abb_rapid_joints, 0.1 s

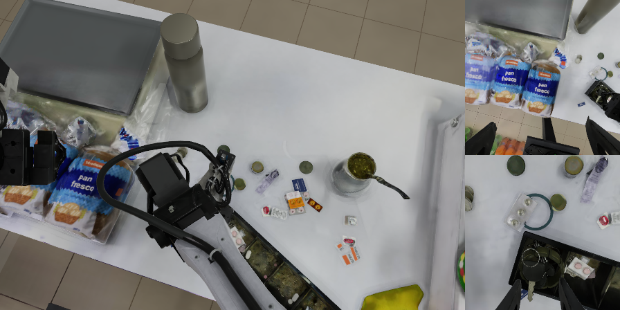R joints 51 114 87 -51 16 58, 298 90 80, 33 -2 -94, -14 -99 -3, 37. L joints 28 79 98 -85 7 12, 254 322 307, 41 9 -91, 25 -97 2, 92. Camera 153 -4 782, 35 11 -93, 30 -96 0
T_ROB_R: MoveAbsJ [51.0,114.2,86.6,-51.3,15.9,57.8], vmax, fine, tool0;
T_ROB_R: g_MoveTo 36.7;
T_ROB_L: MoveAbsJ [27.7,78.5,97.7,-85.4,6.9,11.9], vmax, fine, tool0;
T_ROB_L: g_MoveTo 91.8;

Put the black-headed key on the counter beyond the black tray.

T_ROB_R: MoveAbsJ [51.6,115.3,88.6,-50.6,17.5,58.7], vmax, fine, tool0;
T_ROB_R: g_MoveTo 36.0;
